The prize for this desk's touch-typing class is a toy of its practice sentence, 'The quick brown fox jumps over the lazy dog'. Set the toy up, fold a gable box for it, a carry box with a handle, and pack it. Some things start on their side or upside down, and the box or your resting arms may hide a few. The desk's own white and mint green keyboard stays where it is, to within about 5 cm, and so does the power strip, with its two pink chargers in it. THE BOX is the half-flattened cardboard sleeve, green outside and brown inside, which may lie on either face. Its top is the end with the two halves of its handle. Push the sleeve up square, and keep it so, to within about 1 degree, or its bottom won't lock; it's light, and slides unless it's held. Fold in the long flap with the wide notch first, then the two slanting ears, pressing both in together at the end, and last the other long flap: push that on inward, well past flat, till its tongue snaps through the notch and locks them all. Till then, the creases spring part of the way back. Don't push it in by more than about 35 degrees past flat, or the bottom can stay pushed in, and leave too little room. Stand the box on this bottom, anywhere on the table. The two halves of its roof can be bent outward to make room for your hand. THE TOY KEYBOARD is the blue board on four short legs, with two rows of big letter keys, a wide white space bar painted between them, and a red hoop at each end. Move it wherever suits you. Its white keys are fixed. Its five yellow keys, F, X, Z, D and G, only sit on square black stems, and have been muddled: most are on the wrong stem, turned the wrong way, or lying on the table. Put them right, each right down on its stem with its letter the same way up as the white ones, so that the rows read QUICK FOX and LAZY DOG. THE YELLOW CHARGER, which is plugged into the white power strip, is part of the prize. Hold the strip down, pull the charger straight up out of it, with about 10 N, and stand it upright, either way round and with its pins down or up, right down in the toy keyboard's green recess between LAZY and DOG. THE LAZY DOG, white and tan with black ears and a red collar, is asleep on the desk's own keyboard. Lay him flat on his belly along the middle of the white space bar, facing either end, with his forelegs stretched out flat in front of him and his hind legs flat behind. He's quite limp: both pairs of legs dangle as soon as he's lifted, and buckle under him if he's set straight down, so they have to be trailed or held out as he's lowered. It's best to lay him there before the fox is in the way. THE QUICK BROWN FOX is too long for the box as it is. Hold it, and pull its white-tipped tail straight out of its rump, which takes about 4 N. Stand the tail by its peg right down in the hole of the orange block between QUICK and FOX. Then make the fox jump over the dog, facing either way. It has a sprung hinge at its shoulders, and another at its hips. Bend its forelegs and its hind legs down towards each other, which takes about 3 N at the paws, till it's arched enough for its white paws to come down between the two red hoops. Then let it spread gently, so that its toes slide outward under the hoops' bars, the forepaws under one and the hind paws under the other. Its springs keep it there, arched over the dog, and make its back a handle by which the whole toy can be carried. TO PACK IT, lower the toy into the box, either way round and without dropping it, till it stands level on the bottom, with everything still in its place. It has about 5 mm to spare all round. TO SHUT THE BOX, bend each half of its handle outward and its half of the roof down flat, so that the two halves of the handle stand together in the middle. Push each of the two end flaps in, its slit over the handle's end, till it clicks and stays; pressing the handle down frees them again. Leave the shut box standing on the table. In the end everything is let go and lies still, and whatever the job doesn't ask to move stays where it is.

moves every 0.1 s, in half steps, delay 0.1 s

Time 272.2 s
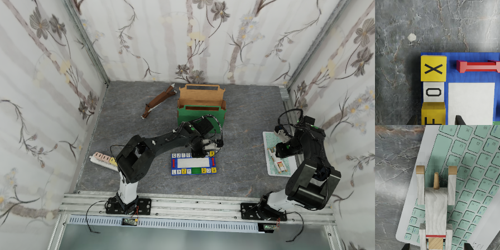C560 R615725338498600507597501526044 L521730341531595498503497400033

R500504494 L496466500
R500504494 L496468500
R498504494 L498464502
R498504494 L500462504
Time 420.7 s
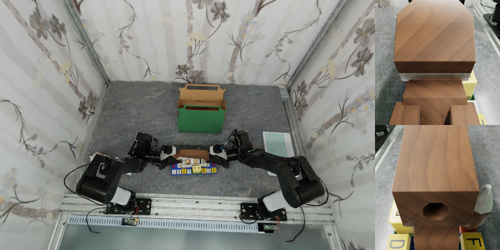C560 R524725333409541499499499600022 L494724331595530500499501400022

R486480496498492514490 L500510498
R486480496498492512490 L500510498
R486480496498492514490 L502518496496498498490
R486480494498492514490 L502524496
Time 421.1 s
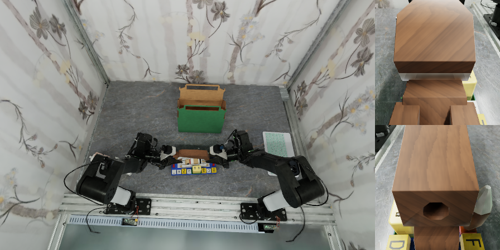C560 R524725333409541499499499600022 L494724331596530500499501400022

R484482494498492516490 L502528494496496496490
R484480494498492516490 L502528494496496496490
R484478496498490518490 L502526494496496496490
R484478496498492516490 L504524496
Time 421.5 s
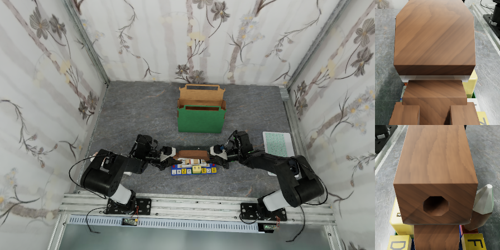C560 R524725333408539499499499600022 L494727331596528500499501400022

R484478496500492516490 L504518496
R484478496500492514490 L502514496
R486480496500492514490 L502512496
R486480496498492512490 L502514496
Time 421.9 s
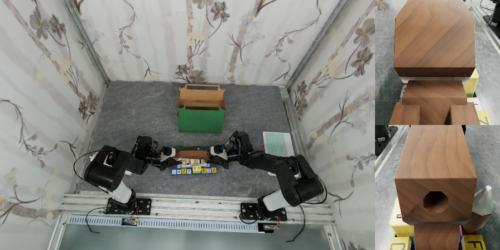C560 R524725333407537500499499600022 L494728331597526500499501400022

R486482496498492512490 L502516494
R486482496498492510490 L500516494
R486482496498492510490 L500516494
R486482496498492510490 L500516494
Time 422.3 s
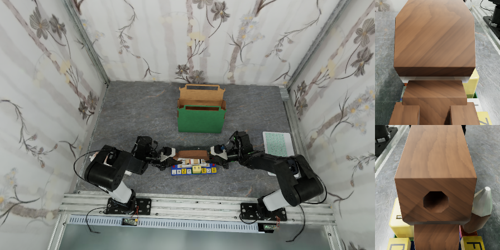C560 R524725333407537500499499600022 L494728331597525500499501400022

R486488496498492510490 L500522494
R486494494498492510490 L500528492
R486498494498492510490 L500532490
R486500494498492510490 L500532490
R486494494500492510490 L500526490
R486490496500492510490 L500522490
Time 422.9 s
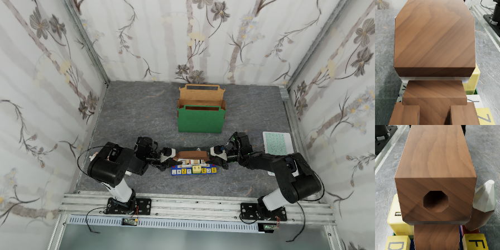C560 R524727333407537500499499600022 L494730331597525500499501400022

R488488494498492510490 L500522490496496504490
R488488494498492510490 L500522490496496504490
R488486494498492510490 L500522490494496504490
R488486494496492510490 L500522490494496504490
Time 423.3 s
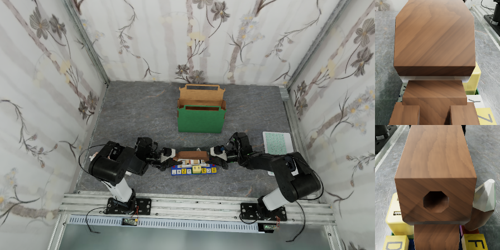C560 R524727333407536500499498600022 L494730331597524500499502400022

R488486492496492510490 L500522488494496504490
R488486492496492510490 L500522488494496506490
R488486492496492508490 L500522488494496506490
R488488492496492508490 L500522488494496506490
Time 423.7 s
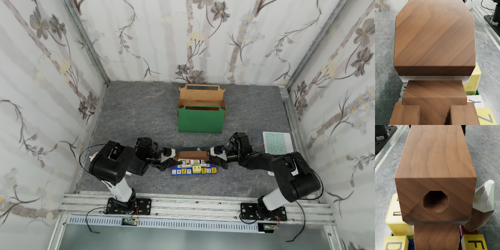C560 R523727333407536500499498600022 L494730331597524500499502400022

R488488492496492508490 L500522488494496506490
R488488492496492508490 L498524486494496506490
R490490490496492506490 L498524484494496508490
R490490490496492506490 L498524484494496508490
R490488490496492506490 L498524484494496508490
R490490490496492506490 L498524484494496508490
R490490490496492506490 L498524484494496508490
R490490490496492506490 L498524484494498506490
R490490492496492506490 L498524486492498506490
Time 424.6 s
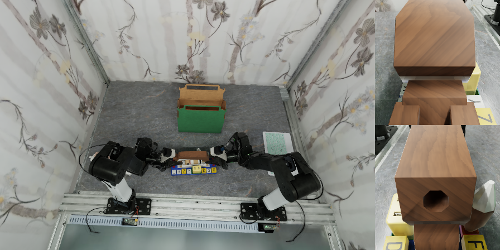C560 R523727333407536500499498600022 L494730331597524500500503400022

R490490492496492506490 L498524486492498506490
R490490492496492506490 L498524486492498506490
R492492486496492500490 L496526478492498510490
R494496480496492496490 L494528472492498516490
R494496480496492496490 L494528472492498516490
R494492482496494496490 L494528474492498514490
R492488492496494498490 L494526484494498512490
R492488498496494498490 L494526492494498512490
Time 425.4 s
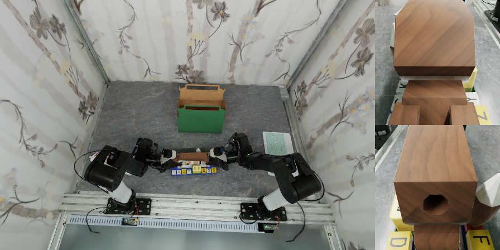C560 R524728332408539499498498600022 L494730330596528501500502400022

R490486504496494500490 L494526498494498512490
R490486508496494500490 L494526502494500510490
R490484508498494502490 L494526502494500510490
R490484506500494502490 L494526500496500510490
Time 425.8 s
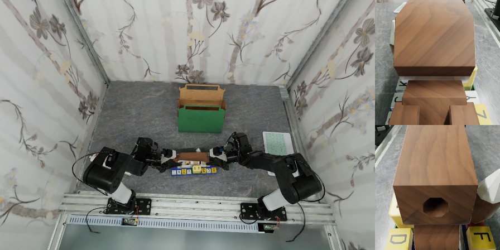C560 R524729332409542498498499600022 L493730330595530501500501400022

R490486498500494502490 L494526492496498512490
R490484494500494502490 L494526486496498512490
R490484488500494502490 L494526482496498512490
R492484484498494502490 L494524478496498510490
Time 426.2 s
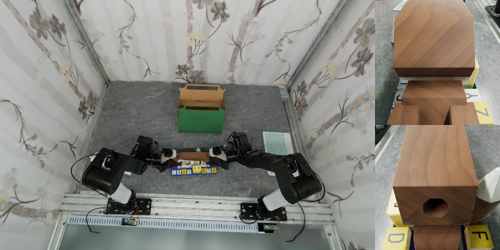C560 R525729332410543499498499600022 L493730330595532501500501400022

R492484486498494500490 L494524480496498510490
R492486488498494500490 L496524482494498510490
R492488494 L496524488494500510490
R492488500496494500490 L496524494494500510490
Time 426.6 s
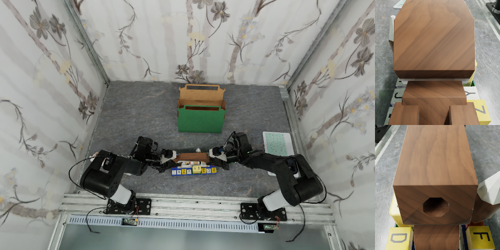C560 R525729332410544498497498600022 L493731329594533502501502400022

R492488502496494498490 L496522498492500510490
R492486506496494500490 L494522500494500512490
R492486504498494500490 L494522498494500512490
R490486502 L494524496496500512490
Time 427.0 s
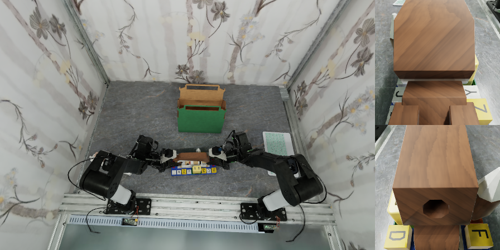C560 R525729332411546498498500600022 L492731330594535501501501400022

R490486498500494500490 L494522492496500512490
R492484494500494498490 L492522488496500514490
R492482492500494498490 L492522486496498516490
R492482490500494496490 L492520484496500516490
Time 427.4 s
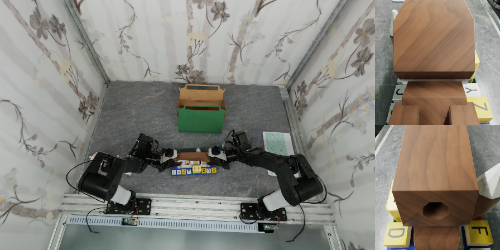C560 R525730332413549498498500600022 L492731330592538501501500400022

R492480494500494496490 L492520488496500516490
R492480496498494494490 L492518492496500516490
R492480498498496496490 L492516494496500514490
R494480500 L492516494496500514490
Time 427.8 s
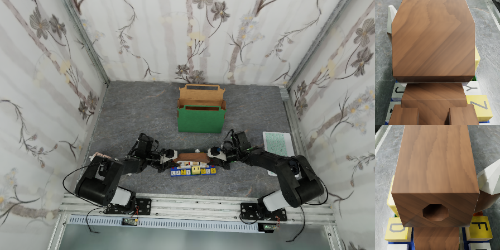C560 R525729332415552497497501600022 L491731329591542501501500400022

R494482500 L494516494498500512490
R494480502 L494516496498498510490
R494480502 L496516496498498508490
R494480504 L496516498498498508490
